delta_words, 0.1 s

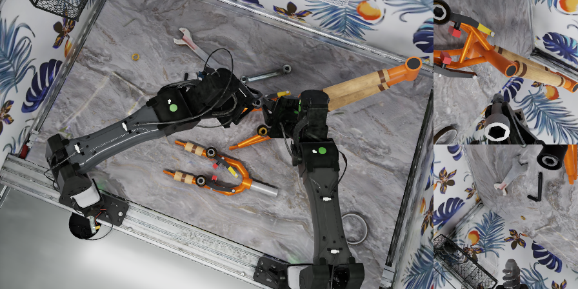R 128 930 343, -46 59 66, -26 62 -74, 12. L 90 897 338, 72 63 31, 43 -74 51, 39. Camera 1181, 0 97 25, 100 0 0

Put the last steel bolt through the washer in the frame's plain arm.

R up 3 tipaway 1 close 12 L right 11 down 16 away 3 tipnear 1 tipleft 1 open 1
